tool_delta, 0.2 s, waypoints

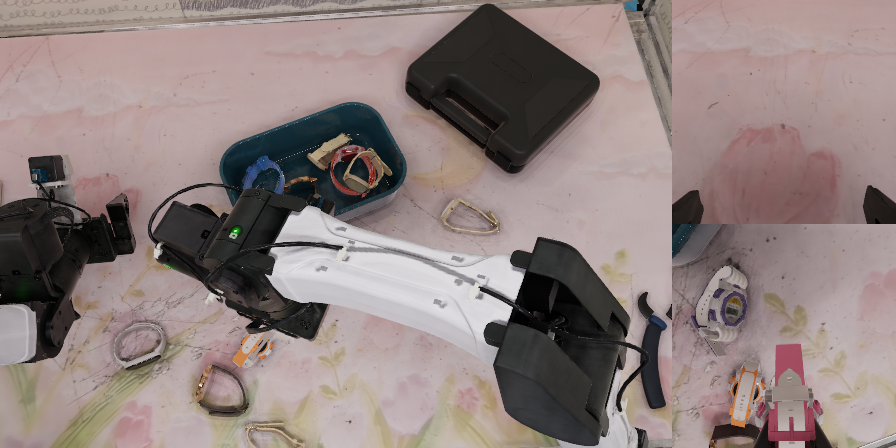R -63 701 220, 6 99 12, 92 -1 -39, 14. L -351 752 380, -7 52 85, 100 -1 9, 89. Camera 813, -2 91 42, 100 2 0

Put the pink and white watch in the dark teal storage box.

R553479484506500472496
